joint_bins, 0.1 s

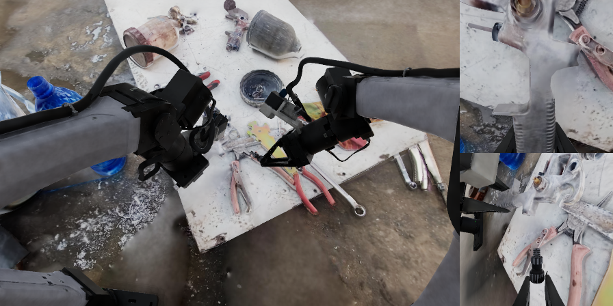R joints 14 116 72 -49 -55 -39, 303 -31 62, -22 79 -57, 69 -28 -66, 14. L joints -26 91 56 -48 -2 13, 269 129 57, 15 -3 -99, -62 -79 -7, 35. Camera 54 -7 562, 46 10 -88, 11 -99 -5

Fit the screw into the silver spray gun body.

132 129 130 134 131 134 0 123 128 128 126 124 115 0
